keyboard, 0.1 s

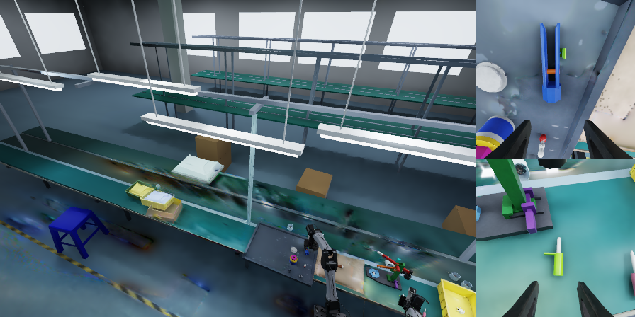R 1179 1689 778, 43 66 62, 83 -1 -56, 45. L 598 1651 1160, 2 99 10, 98 0 -19, 61. Camera 1754, 0 54 84, 100 0 0

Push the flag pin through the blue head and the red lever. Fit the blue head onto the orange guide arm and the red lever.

R> f2 L> a1 f3
